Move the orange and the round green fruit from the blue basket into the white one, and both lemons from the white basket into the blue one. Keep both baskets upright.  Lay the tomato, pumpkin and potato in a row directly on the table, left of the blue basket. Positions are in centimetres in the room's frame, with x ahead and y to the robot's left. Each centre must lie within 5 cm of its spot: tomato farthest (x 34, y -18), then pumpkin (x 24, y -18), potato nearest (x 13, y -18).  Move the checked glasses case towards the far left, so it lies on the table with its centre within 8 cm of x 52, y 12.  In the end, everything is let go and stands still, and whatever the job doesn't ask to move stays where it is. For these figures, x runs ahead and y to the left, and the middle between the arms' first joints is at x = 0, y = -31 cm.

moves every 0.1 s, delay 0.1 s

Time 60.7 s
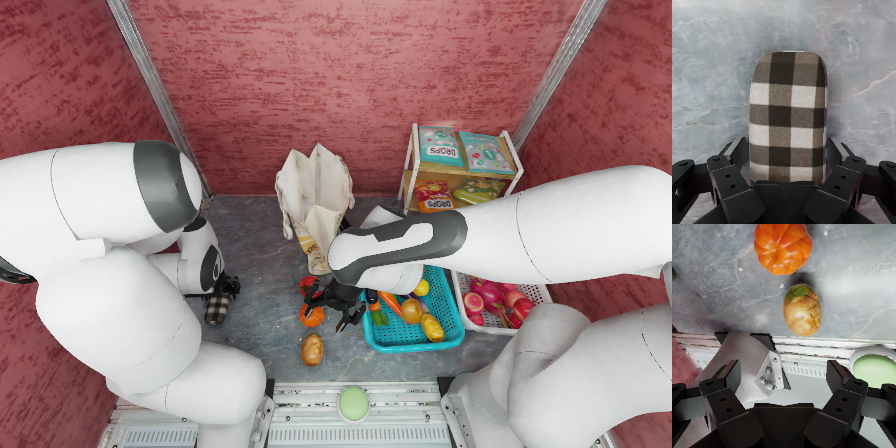C550 R493677316456581461590537475076e590551283 L411715349495599490401494491068e435555303

L500497500500500500460
L500494500500500500460
L500486500500500500460
L500480499500500500460
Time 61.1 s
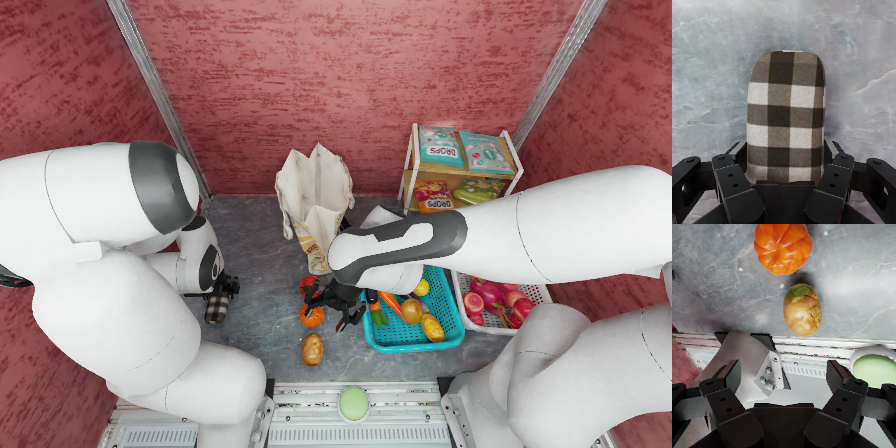C550 R493677316456581461590537475076e590551283 L411714349495599490401494492059e434554299

L500467504
L500457510
L499463536499498500490
L499478557
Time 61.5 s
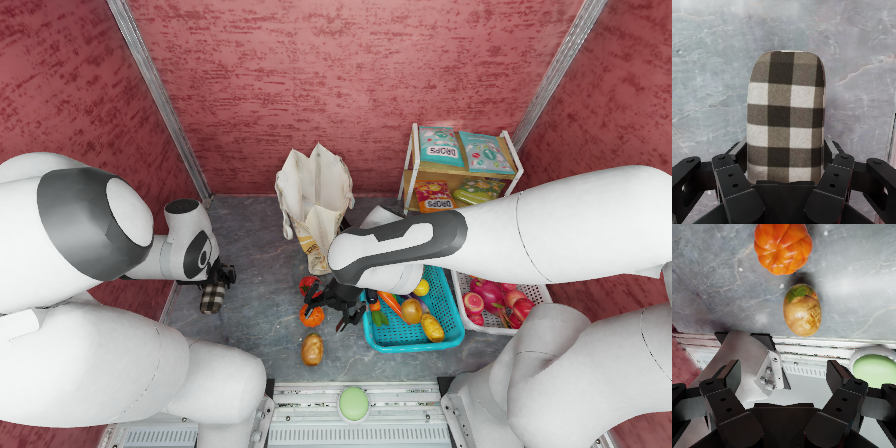C550 R493677316456581461590537475076e590551283 L411699353495599491401494491059e431552286

L500493571498498500490
L501495570
L497492567500498499490
L497493567500497500490
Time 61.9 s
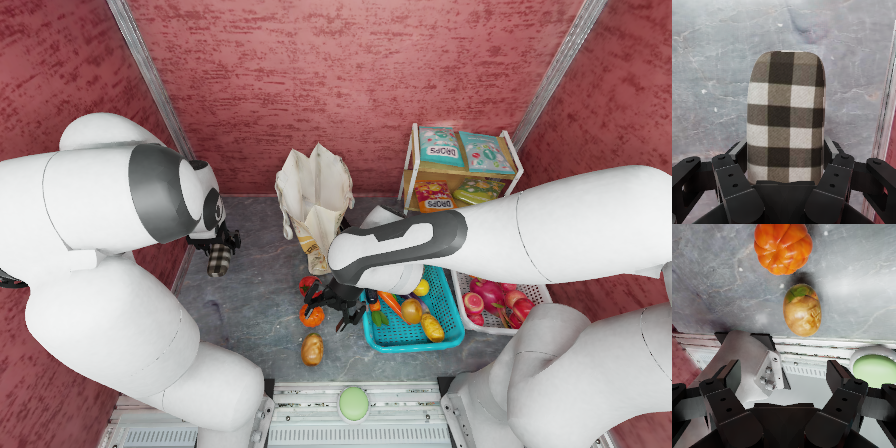C550 R493677316456581461590537475076e590551283 L410695381495599490401494488059e437555303

L499513560
L499529552499499500490
L498538529
L499535515
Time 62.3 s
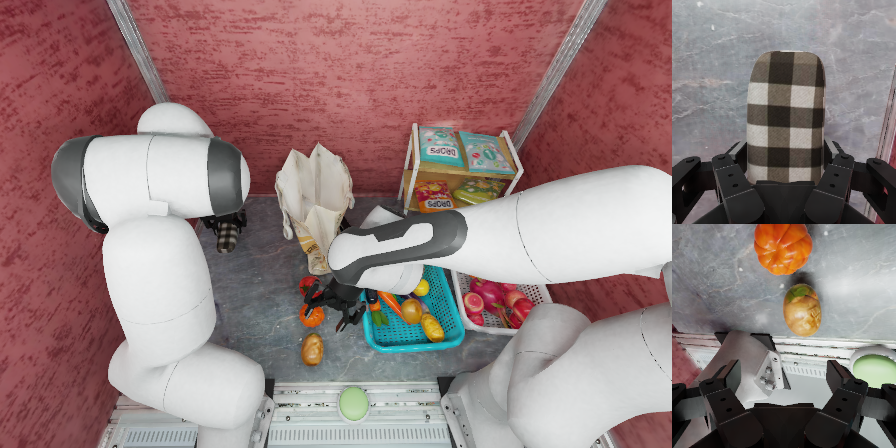C550 R493677316456581461590537475076e590551283 L409702404495599490401493485059e443565323

L501524502
L500518501
L500511502
L500508502
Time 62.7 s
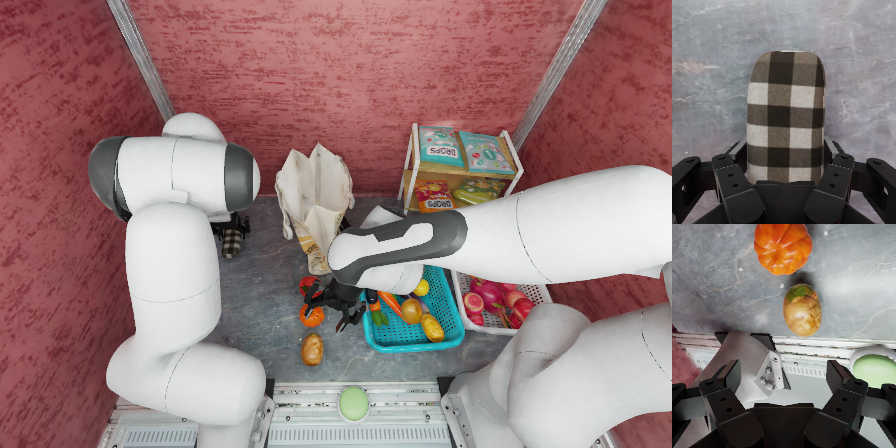C550 R493677316456581461590537475076e590551283 L409713406495599490401494485059e444571331

L500504502
hold
Le495499499
Le495499499
